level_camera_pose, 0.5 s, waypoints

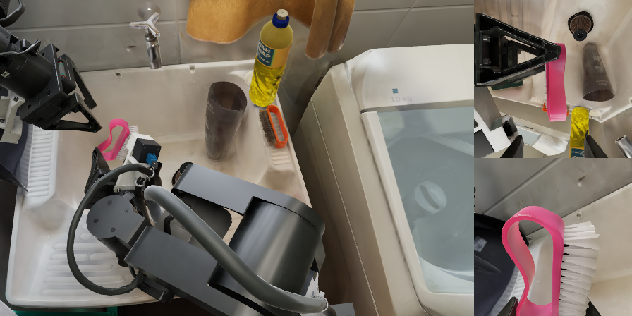R -164 528 272, -38 15 91, 80 55 24, 47. L -177 428 290, 47 88 6, -38 15 91, 45. Camera 870, 9 88 47, 99 -10 0
R459632318462515591580555524047 L456607323547588506462515591045

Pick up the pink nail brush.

R459632318462515591580555524003 L462622323553584491475525594044
